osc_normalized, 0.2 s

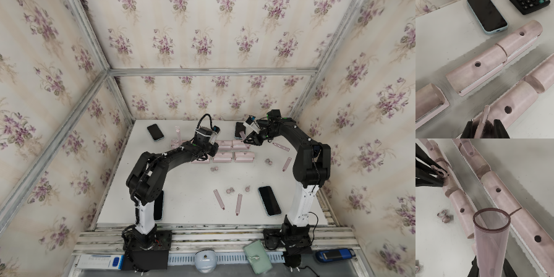R 445 -171 152, 20 71 -68, 83 -49 -26, 19. L 431 -2 126, 57 -48 -66, -62 -79 4, 20. Camera -133 56 875, 63 -2 -77, -2 -100 1

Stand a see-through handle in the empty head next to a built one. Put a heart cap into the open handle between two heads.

[0.117, 0.122, 0.018, 0.152, -0.007, 0.039, 0.71, 0.000, 0.000, 0.000, 0.000, 0.000, 0.000, 0.69]
